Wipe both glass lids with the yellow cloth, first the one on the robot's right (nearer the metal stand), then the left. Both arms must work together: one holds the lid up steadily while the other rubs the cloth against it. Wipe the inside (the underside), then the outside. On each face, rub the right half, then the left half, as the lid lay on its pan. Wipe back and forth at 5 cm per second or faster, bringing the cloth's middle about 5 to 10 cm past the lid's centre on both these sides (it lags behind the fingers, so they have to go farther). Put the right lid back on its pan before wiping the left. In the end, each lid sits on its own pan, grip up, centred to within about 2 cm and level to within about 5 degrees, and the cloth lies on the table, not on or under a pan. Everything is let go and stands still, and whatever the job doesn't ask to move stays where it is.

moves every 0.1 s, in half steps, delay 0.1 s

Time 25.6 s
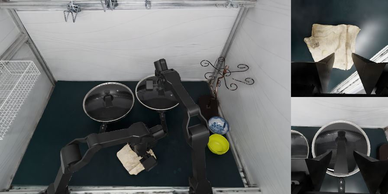C550 R522676418501580560600498501056 L493711330498600499559500419044

L509484475507500493500
L507486478506500492500
L507490483504500493500
L505492489
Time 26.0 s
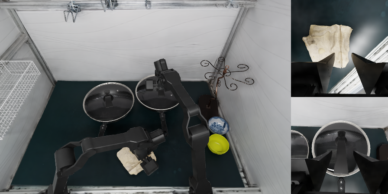C550 R522676418501580560600498501056 L494709326503600503559501419043

L504494491502500497500
L504494491
L503496492502500497500
L504496491
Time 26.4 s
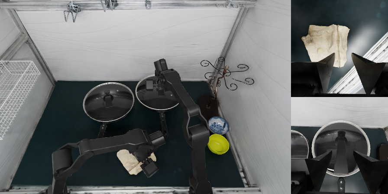C550 R522676418501580560600498501056 L495707324505600505558501419043

L503496492502498497500
L503494492
L503494492502500497500
L503496492
